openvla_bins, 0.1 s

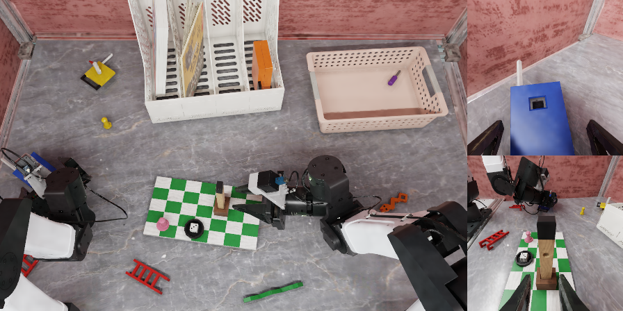R 14 87 784, -96 -1 29, 13 -90 42, 31. L -419 46 869, -67 -42 61, 68 -67 29, 92. Camera 847, -1 -42 -91

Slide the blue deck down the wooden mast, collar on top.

128 128 128 128 128 128 83 127 127 129 128 127 125 255
